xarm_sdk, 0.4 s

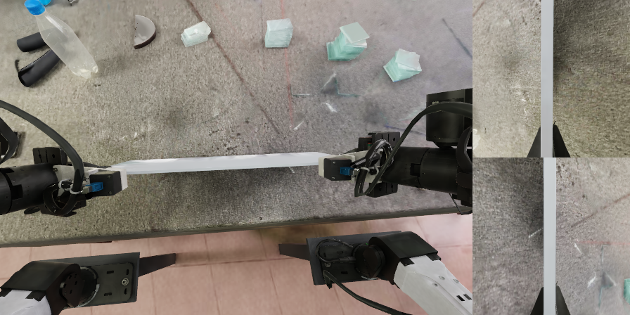R 191 -226 143, 43 39 -81, 89 -2 46, 6. L 196 214 145, 40 -41 -82, -89 1 -45, 6. Camera 57 -6 541, 36 -5 -93, -8 -100 3
right.set_servo_cartesian([191.0, -226.3, 142.7, 150.7, -20.8, 100.2])
right.set_gripper_position(54)
left.set_servo_cartesian([196.3, 213.8, 144.6, -151.2, -21.3, -102.2])
left.set_gripper_position(52)

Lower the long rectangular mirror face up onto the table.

right.set_servo_cartesian([190.7, -222.8, 159.2, 154.4, -24.4, 100.2])
right.set_gripper_position(32)
left.set_servo_cartesian([196.4, 211.2, 161.8, -155.2, -24.8, -101.2])
left.set_gripper_position(24)
